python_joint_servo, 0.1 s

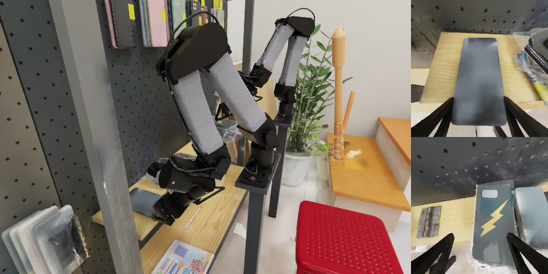R joints 42 81 21 7 28 42, 261 -116 134, 70 0 -72, -12 -99 -12, 91. L joints 54 127 18 51 38 41, 233 401 19, 73 -4 -68, -1 -100 6, 81. Camera -101 809 448, 40 -83 -39, -90 -43 -1
right.servo_j([0.729, 1.409, 0.370, 0.114, 0.494, 0.729])
right.gripper.move(0.091)
left.servo_j([0.944, 2.216, 0.316, 0.882, 0.668, 0.717])
left.gripper.move(0.081)

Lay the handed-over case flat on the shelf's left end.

right.servo_j([0.738, 1.408, 0.353, 0.112, 0.566, 0.757])
right.gripper.move(0.092)
left.servo_j([0.932, 2.255, 0.317, 0.992, 0.641, 0.694])
left.gripper.move(0.070)
